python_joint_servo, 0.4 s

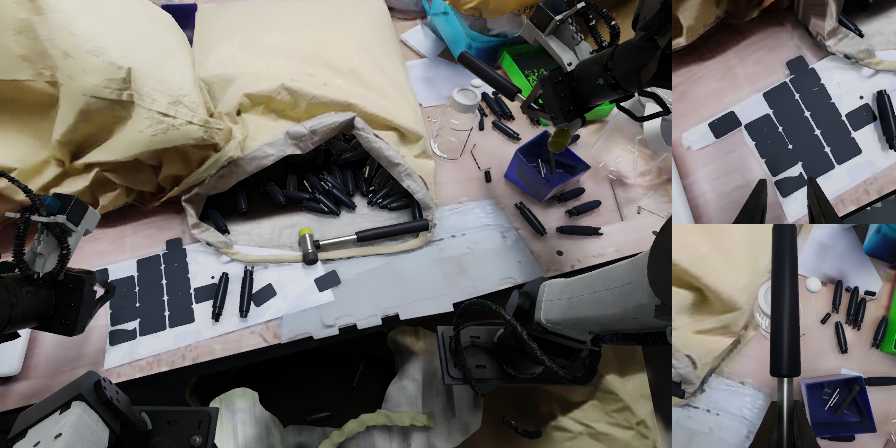R joints -18 74 65 -53 -25 -45, 296 -359 187, 58 15 -80, 33 -94 7, 11. L joints 38 42 33 -60 22 44, 171 278 97, 47 -19 -86, -38 -92 0, 28. Camera -83 16 553, 53 -12 -84, -20 -98 1
right.servo_j([-0.322, 1.289, 1.130, -0.930, -0.430, -0.786])
right.gripper.move(0.011)
left.servo_j([0.662, 0.733, 0.578, -1.042, 0.381, 0.772])
left.gripper.move(0.028)

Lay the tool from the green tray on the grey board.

right.servo_j([-0.271, 1.111, 1.039, -1.104, -0.558, -0.975])
right.gripper.move(0.000)
left.gripper.move(0.029)
